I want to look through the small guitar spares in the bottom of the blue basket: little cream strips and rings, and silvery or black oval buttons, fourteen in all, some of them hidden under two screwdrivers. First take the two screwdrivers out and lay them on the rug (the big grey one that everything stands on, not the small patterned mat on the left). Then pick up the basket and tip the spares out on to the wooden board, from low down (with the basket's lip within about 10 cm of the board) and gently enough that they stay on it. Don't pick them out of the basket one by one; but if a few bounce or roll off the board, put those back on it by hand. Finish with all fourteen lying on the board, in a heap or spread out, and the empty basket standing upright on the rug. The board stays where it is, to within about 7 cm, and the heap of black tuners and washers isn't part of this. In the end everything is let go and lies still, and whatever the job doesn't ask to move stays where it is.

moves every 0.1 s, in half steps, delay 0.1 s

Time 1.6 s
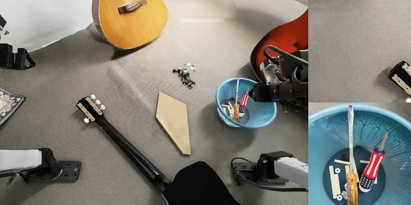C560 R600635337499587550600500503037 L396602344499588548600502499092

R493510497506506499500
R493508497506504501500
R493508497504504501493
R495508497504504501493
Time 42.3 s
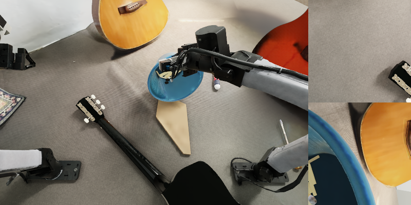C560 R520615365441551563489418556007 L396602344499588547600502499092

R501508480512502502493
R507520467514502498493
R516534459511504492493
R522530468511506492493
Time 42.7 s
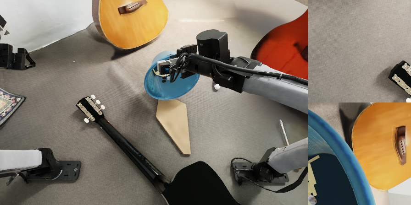C560 R518613363438544565492414550007 L396602344499588547600502499092

R522526474511506492493
R523522480511506492493
R521522481511504490493
R521522481509504491493
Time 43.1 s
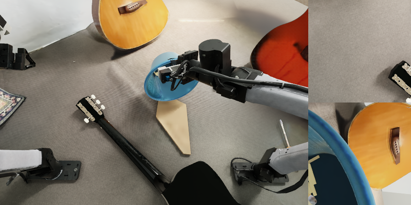C560 R518613359438538568494410544007 L396602344499588547600502499092

R519524479509504491493
R519522479509504491493
R519524479509504491493
R521524481509504493493
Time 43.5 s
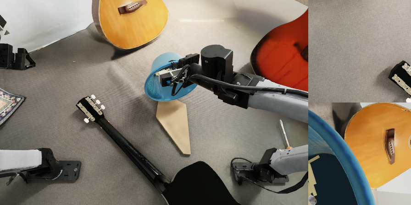C560 R519612356438535570494409540007 L396602344499588547600502499092

R521524481509506493493
R519526481509506491493
R519524481509504491493
R522526483509504491493
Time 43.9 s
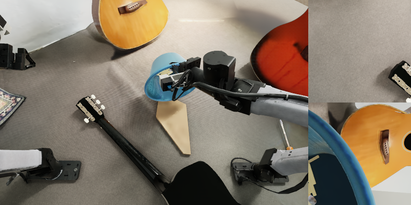C560 R519612353437530572496407535007 L396602344499588547600502499092

R521526481509504491493
R519526479511504490493
R519528479511506490493
R521528479511506490493
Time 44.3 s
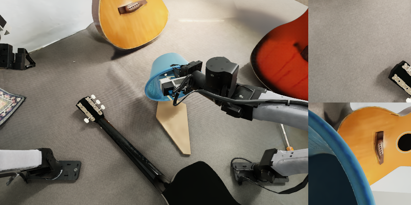C560 R520611350437525573497405530007 L396602344499588547600502499092

R523530478511506490493
R523528478511506490493
R523530478511506490493
R523532476513506490493
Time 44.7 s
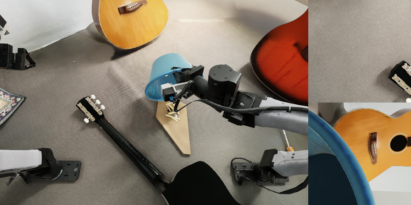C560 R520611347436520575498403524007 L396602344499588547600502499092

R522536474513506490493
R522538472513506490493
R524540472515506490493
R524540472515508490493
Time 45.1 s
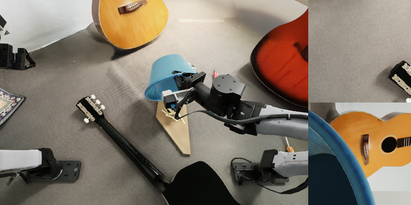C560 R521610343436513576500401517007 L396602344499588547600502499092

R524542472514508488493
R524540472516508487493
R525540476514508488493
R524538482512508486493
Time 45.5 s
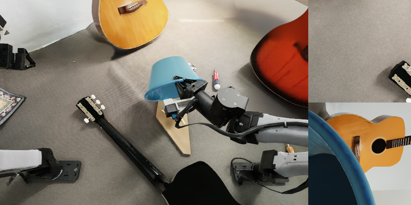C560 R521611338436504576503400508007 L396602344499588547600502499092

R524538484510508486493
R522536485508508487493
R522536485508508487493
R522534485508508489493
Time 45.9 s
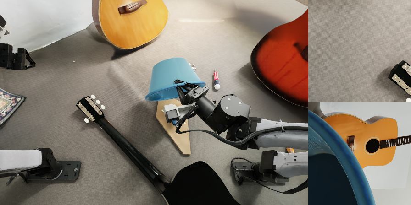C560 R522611334436498577503400501007 L396602344499588547600502499092

R522534485510508488493
R521536489506506487493
R517540495502506486493
R516538500500506486493
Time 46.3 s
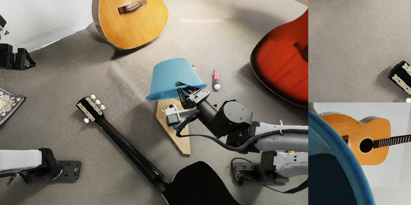C560 R523611332437494577504400496007 L396602344499588547600502499092

R516536500500506488493
R516534500500506488493
R514536498500504488493
R512528498498504490493
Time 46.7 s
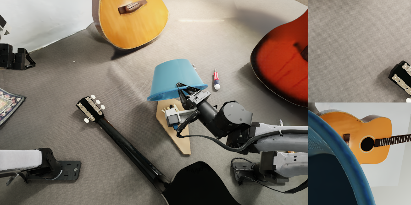C560 R524613332438495578502400495007 L396602344499588547600502499092

R506516499499502494493
R504506499
R502504500
hold
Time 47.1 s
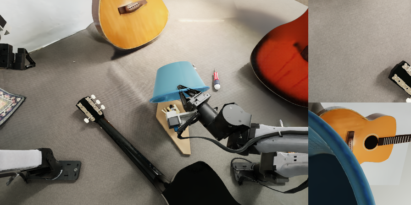C560 R525615332439497579499400495007 L396602344499588547600502499092

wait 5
R499486506498500500493
R498474514496500499493
R492442529488502502493
R486406543485506510493
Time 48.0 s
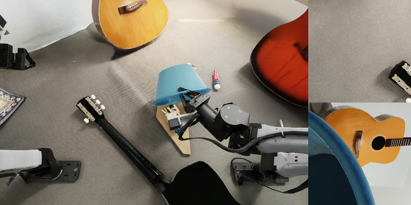C560 R525619332439506579490400500007 L396602344499588547600502499092

R486382553479512519493
R485384559475514520493
R497408559469520523493
R503430562465526525493
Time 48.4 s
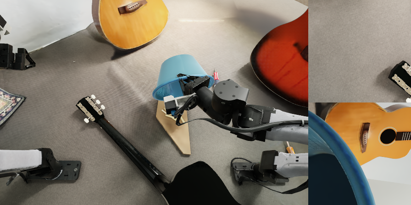C560 R525607340446518582488402513007 L396602344499588547600502499092

R513464559459528524493
R519478558459530524493
R527482557462534528493
R528484554464534530493
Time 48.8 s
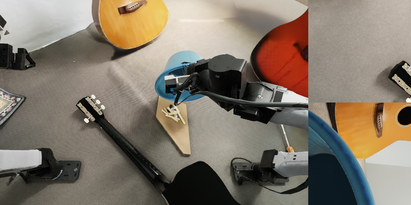C560 R528604346455533583493406533007 L396602344499588547600502499092

R532492552464536530493
R532498550462536530493
R532500548462534532493
R530502548465534534493
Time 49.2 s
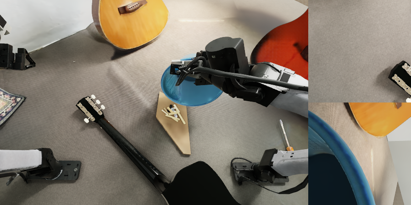C560 R537605353471550582508416554007 L396602344499588547600502499092

R531504544465534534493
R531508542464534532493
R534510537466536531493
R536510535467536533493
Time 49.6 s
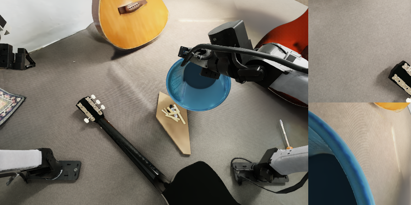C560 R546608359481563575526430566007 L396602344499588547600502499092

R539512529469538535493
R540514524471540535493
R543516516473540534493
R545518513473542536493
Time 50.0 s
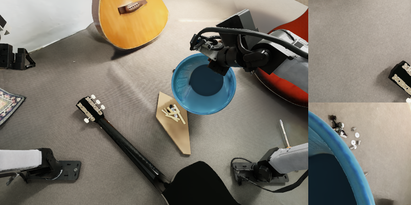C560 R555611361488572568544443569007 L396602344499588547600502499092

R550516507477542536493
R551516500479544538493
R557516487483544537493
R563520474483546537493
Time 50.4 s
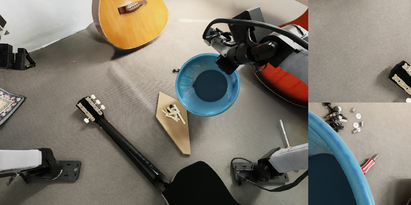C560 R566615361492579560568460562007 L396602344499588547600502499092

R566520466487546536493
R565520464489546536493
R563522462491546536493
R563520462491546536493
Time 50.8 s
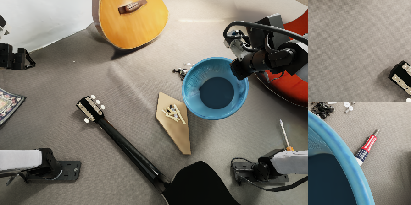C560 R578619355495582557585474545007 L396602344499588547600502499092

R561522462493544535493
R561522464493544535493
R559522465493544535493
R557522465493544535493
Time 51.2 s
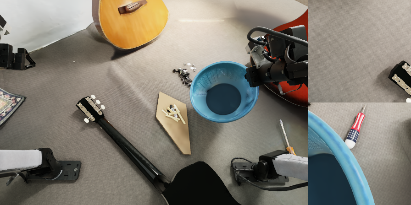C560 R591622348497583556596487524007 L396602344499588547600502499092

R557524463491542536493
R557524463491542534493
R555526463491542534493
R553526462491540536493
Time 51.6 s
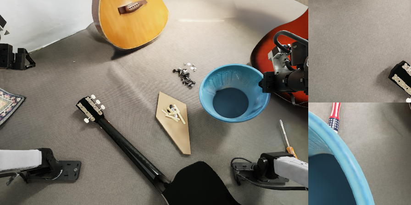C560 R604626342500584554600501499007 L396602344499588547600502499092

R551530462493540535493
R549534462495540535493
R539544462497540535493
R533552463499540535493
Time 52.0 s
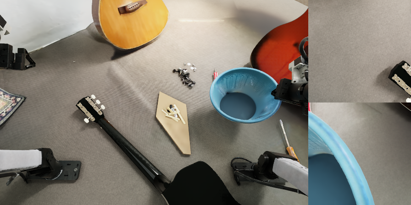C560 R615631334502586551596513474007 L396602344499588547600502499092

R518558469505536532493
R507558479508532527493
R496540486505522521493
R495536491503518520493
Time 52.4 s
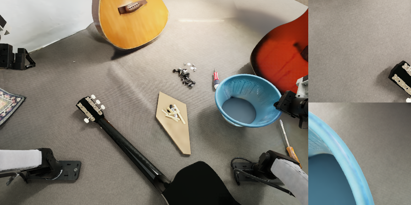C560 R620641327504585552587523457007 L396602344499588547600502499092

R497534496505516517493
R495530497502514516493
R494526499502510514493
R496522503504510512493
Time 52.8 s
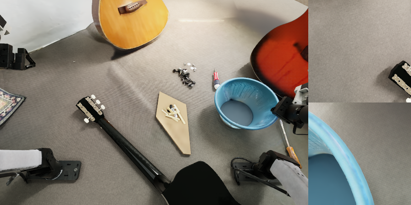C560 R620646326504585553583526451007 L396602344499588547600502499092

R496522503504508512493
R496520503502506510493
R496518503502504510493
R494516503502504510493
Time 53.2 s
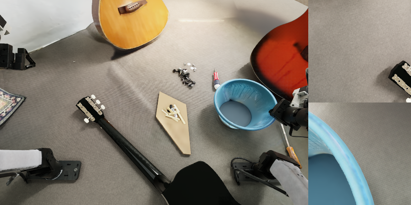C560 R620649325504584554582528450007 L396602344499588547600502499092

R496520501499504508493
R498524500497504507493
R498522500497502507493
R500520498495502505539
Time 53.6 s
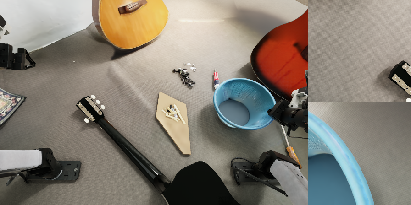C560 R620650326503583556581531450007 L396602344499588547600502499092

R499516496495502505539
R502514498496502503524
R502510498
R502510500
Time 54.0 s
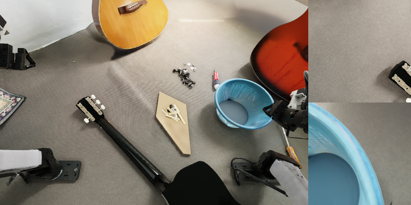C560 R619652326502583555580531449044 L396602344499588547600502499092

R502506500
R502504500
hold
hold
hold
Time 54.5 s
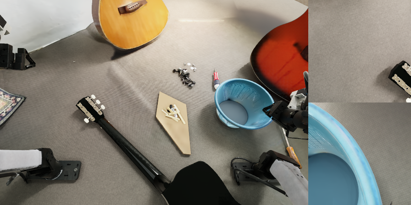C560 R619652326503583555580531449044 L396602344499588547600502499092

R501490492
R500476484
R496452472
R494422473506496497500
R481396483514488496500
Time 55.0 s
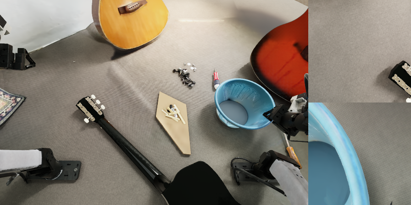C560 R619652320502587549578530444044 L396602344499588547600502499092

R467392485516482496500
R448404492516478498500
R437414497514476498500
R430424503512476500500
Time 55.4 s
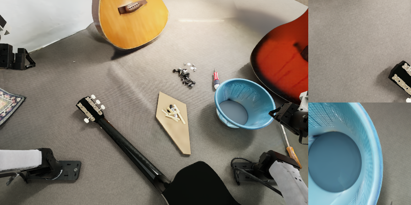C560 R615640316500586552581530450044 L396602344499588547600502499092

R434430502510482498500
R435436500508486499500
R439438499508490499500
R444438502506494501500
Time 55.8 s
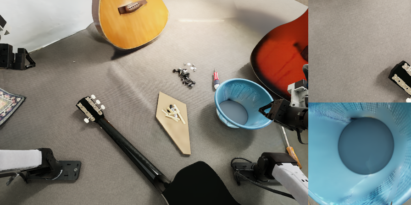C560 R600630316488584553590532470044 L396602344499588547600502499092

R444440504504494501500
R442440505506494501500
R440440505506492501500
R442440505506494501500
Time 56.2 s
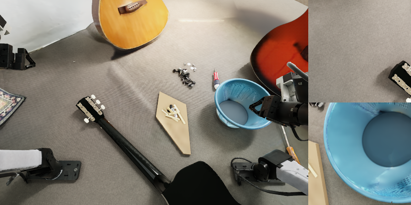C560 R588623315481584552593532482044 L396602344499588547600502499092

R440440505508492501500
R442442505508492501500
R448444504509492503500
R468456505507496503500
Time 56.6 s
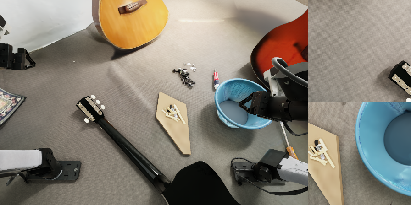C560 R576617315477583550594532491044 L396602344499588547600502499092

R472460504507496503500
R472460500507494503500
R474462500507494503500
R480466501506496501500
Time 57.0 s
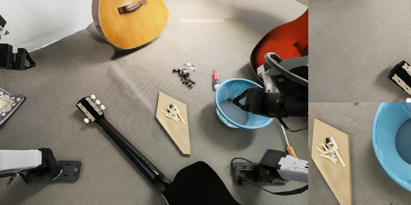C560 R571613316474583550595532495044 L396602344499588547600502499092

R482466501506496501500
R484468500507496503500
R484468500507496503500
R482468499507494503500
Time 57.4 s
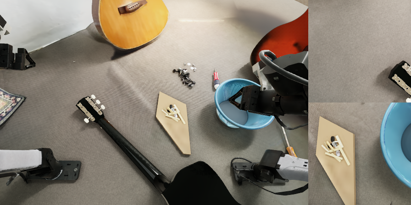C560 R567612316474583549595531498044 L396602344499588547600502499092

R482466499507494503500
R486468500507496503500
R492474499505498503500
R496476499
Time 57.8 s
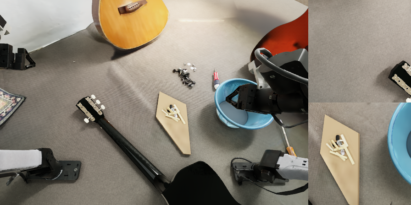C560 R565610316472583548595531501044 L396602344499588547600502499092

R498476498
R498478498
R498478498
R498478498
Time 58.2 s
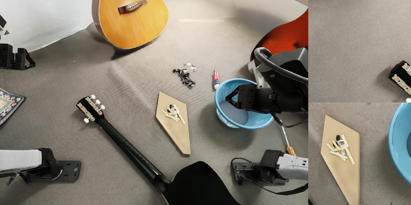C560 R564609316472583548595532501044 L396602344499588547600502499092

R498482500
R500492500
hold
hold
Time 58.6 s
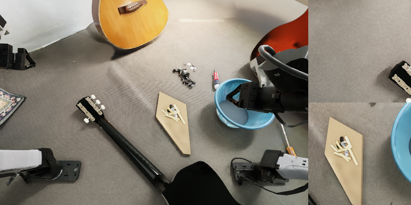C560 R564607316471582549594533502044 L396602344499588547600502499092

hold
hold
hold
hold
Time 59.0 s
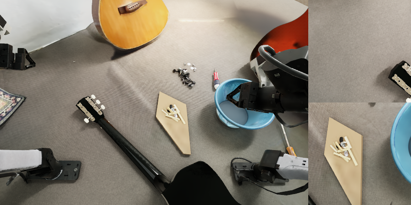C560 R564607316471582550595533502044 L396602344499588547600502499092

hold
hold
hold
hold
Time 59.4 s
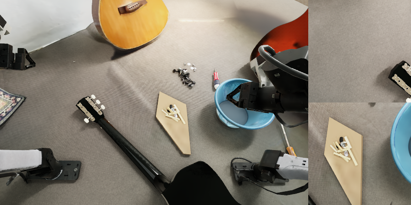C560 R564607316471582550595533502044 L396602344499588547600502499092

hold
hold
hold
hold
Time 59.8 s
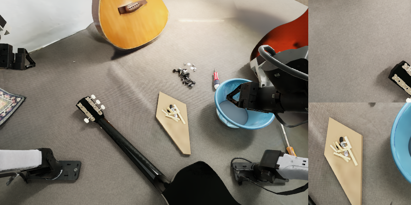C560 R564607316471582550595533502044 L396602344499588547600502499092

done
